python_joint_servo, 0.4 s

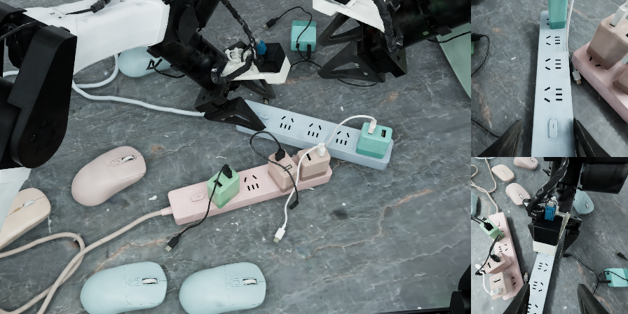R joints 1 97 72 -51 -48 -74, 342 -171 166, 14 75 -65, 99 -16 3, 47. L joints -35 143 111 -45 48 74, 355 -91 38, -28 -70 -65, -92 40 -3, 57. Camera -119 -12 724, 50 -4 -87, -9 -100 0
right.servo_j([0.014, 1.692, 1.255, -0.888, -0.840, -1.292])
right.gripper.move(0.047)
left.servo_j([-0.604, 2.488, 1.941, -0.780, 0.835, 1.286])
left.gripper.move(0.057)

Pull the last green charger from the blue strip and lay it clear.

right.servo_j([0.005, 1.707, 1.275, -0.917, -0.847, -1.299])
right.gripper.move(0.048)
left.servo_j([-0.596, 2.505, 1.913, -0.773, 0.843, 1.304])
left.gripper.move(0.056)
